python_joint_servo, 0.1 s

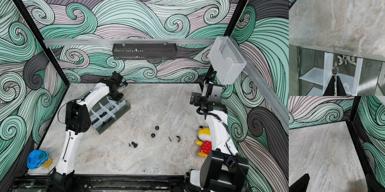R joints -14 78 66 -27 -3 -2, 400 -400 245, 76 -15 -64, -20 -98 0, 92. L joints -21 142 131 -59 -10 17, 534 123 83, 37 2 -93, -56 -79 -24, 3. Camera -109 -85 866, 64 1 -76, 1 -100 -1
right.servo_j([-0.250, 1.366, 1.149, -0.467, -0.044, -0.032])
right.gripper.move(0.092)
left.servo_j([-0.373, 2.487, 2.290, -1.029, -0.172, 0.297])
left.gripper.move(0.003)

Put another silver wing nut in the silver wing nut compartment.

left.servo_j([-0.370, 2.462, 2.273, -1.018, -0.174, 0.300])
left.gripper.move(0.000)
